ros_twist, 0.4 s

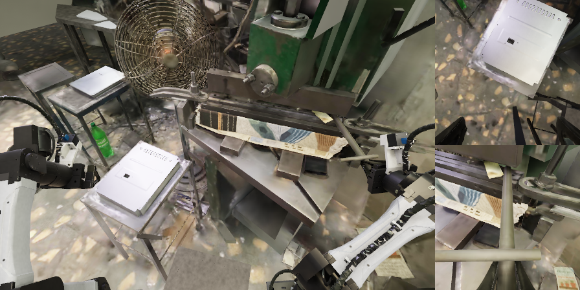R 230 -461 380, 90 3 -44, 5 -100 3, 18. L 276 348 309, 48 -2 -88, -4 -100 0, 93. Camera -122 -41 863, 68 -3 -73, -5 -100 -1

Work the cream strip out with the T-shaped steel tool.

right_twist: {linear: {x: -0.010, y: 0.020, z: 0.001}, angular: {x: 0.00, y: 0.00, z: 0.01}}
right_gripper: {position: 0.000}
left_twist: {linear: {x: 0.000, y: 0.000, z: 0.000}, angular: {x: 0.00, y: 0.00, z: 0.00}}
left_gripper: {position: 0.093}
